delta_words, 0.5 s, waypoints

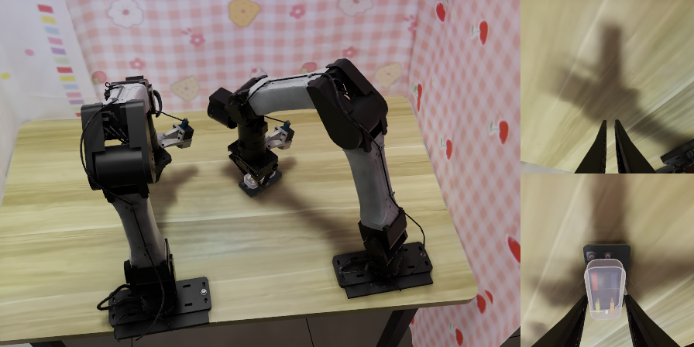R -14 955 752, 3 100 -3, 66 -4 -75, 52. L -242 922 729, 0 100 -1, 65 -1 -76, 13. Camera 980, 0 78 62, 100 0 0

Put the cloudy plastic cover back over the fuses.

R left 1 up 45 near 2 tipaway 2 tipleft 3 open 1 L right 0 tipaway 0 close 1
